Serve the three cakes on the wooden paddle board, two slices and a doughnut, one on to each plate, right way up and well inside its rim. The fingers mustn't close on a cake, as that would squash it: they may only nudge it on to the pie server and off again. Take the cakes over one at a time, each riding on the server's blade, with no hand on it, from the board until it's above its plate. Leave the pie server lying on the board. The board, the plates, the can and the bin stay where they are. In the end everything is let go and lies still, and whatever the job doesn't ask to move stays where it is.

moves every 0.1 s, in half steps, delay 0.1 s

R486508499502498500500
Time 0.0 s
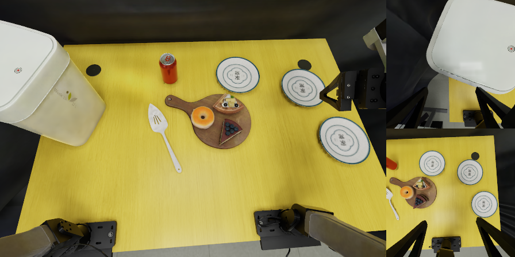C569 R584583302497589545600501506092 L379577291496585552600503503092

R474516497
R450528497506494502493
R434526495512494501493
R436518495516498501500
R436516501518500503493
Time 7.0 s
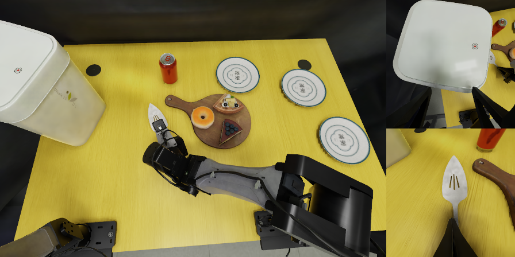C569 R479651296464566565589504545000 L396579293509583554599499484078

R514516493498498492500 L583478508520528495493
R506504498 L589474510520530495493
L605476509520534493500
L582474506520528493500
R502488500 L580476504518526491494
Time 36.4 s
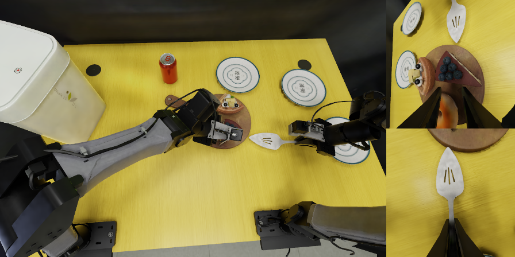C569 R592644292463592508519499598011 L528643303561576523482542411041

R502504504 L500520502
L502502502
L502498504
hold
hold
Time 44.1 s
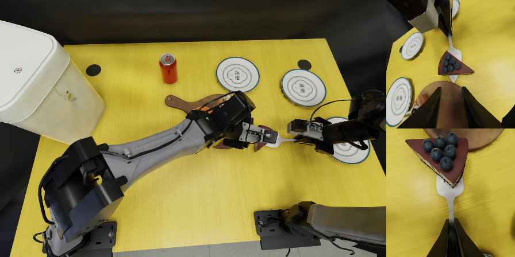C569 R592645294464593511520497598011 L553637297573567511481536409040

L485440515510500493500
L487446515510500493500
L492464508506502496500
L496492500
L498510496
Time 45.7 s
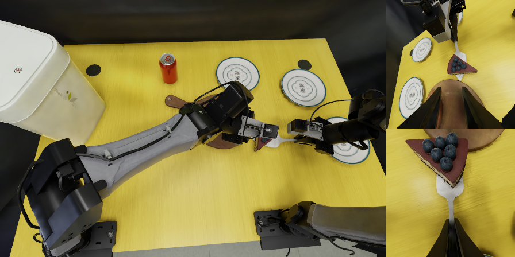C569 R592645294464593510520497598011 L551629299575564513481541411040

R504466500500502504490 L426512532484508507500
R502466500 L429508528484508507500
R508466502500508506490 L427502522482512505500
R516466505500514506490 L428496512480516505500
R520466507500518506490 L432490509482516503500
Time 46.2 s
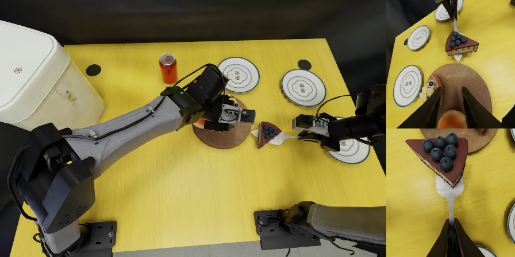C569 R594639295463592511522497598011 L537632307573569506478531407040

R527470515500526504490 L427490518480516503500
R533474518498534502490 L421500516478516505500
R535478522498536502490 L425506512476518507500
R539480526498540500490 L422524508472518509500
R539484528498542500490 L418540504467518514500
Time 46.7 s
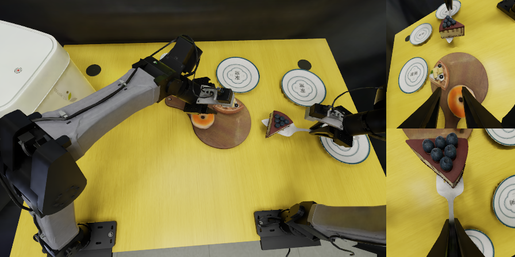C569 R600634299466592518535495593011 L522626316573568497473525407040

R539488528498542500490 L420544498467518514500
R546492532498544498490 L416538498465518512500
R550494540500546496490 L414534496465518512500
R550496538502542494490 L425530488466516510500
R558496547504546492490 L435530479466514510500
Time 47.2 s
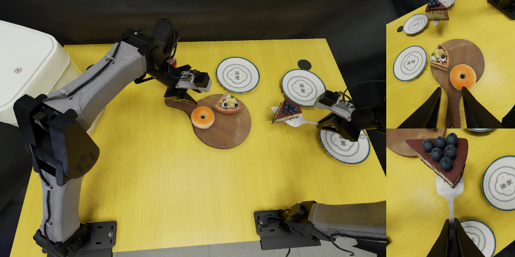C569 R606631303469592522556499583011 L508628325569571486466515407040

R567496557503552488490 L446530471466514510500
R576496568505558484490 L468526468472512507500
R578498574505562484490 L478526463474508505500
R574504576505562482490 L486524461476504505500
R572506576507558482490 L492522468478502503500
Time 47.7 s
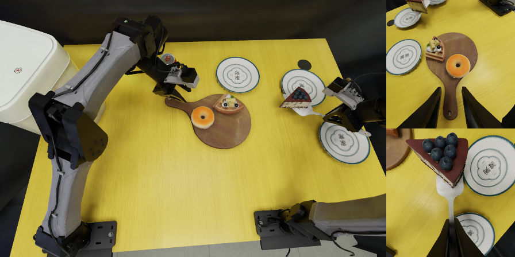C569 R614632310477594526577501563011 L500629326566572478461508408040

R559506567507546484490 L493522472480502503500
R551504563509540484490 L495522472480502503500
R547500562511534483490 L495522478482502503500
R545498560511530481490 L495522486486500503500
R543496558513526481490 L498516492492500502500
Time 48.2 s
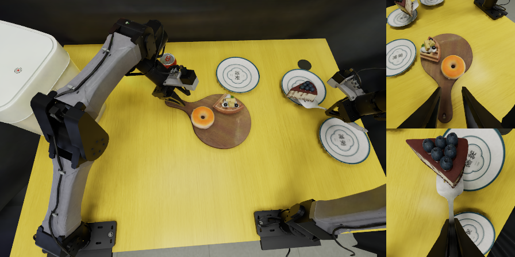C569 R619635317485595526590502543011 L500630322565570472459501409040

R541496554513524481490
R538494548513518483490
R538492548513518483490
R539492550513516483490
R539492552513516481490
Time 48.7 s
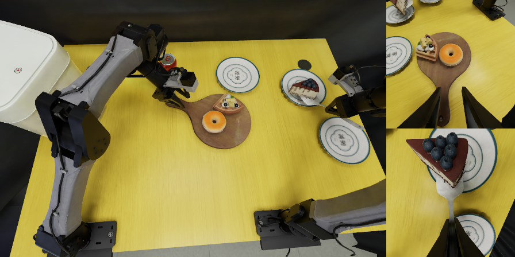C569 R621636320489596526594501534011 L500632322565570470459499409040

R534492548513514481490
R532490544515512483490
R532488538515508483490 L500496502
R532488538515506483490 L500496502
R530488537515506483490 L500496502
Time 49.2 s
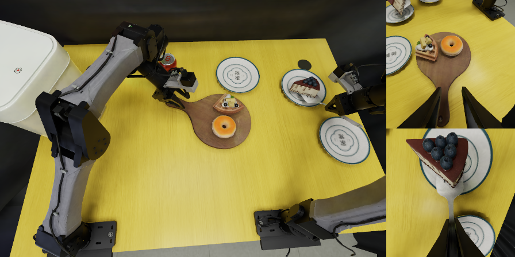C569 R622637322491596527596501530011 L499632322565570470459499409040

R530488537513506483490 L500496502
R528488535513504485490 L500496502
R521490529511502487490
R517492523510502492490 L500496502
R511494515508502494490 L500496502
